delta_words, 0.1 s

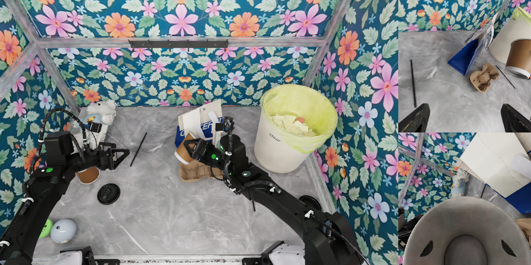R -17 650 451, -72 31 62, 55 80 23, 76. L -270 648 438, 67 40 62, 74 -40 -54, 86. Camera 895, 0 78 62, 100 0 0

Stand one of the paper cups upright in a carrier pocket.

R left 3 down 18 away 8 tipaway 7 ccw 1 tipright 7 close 1 L left 27 down 17 near 8 tipnear 6 cw 2 tipleft 8 close 1
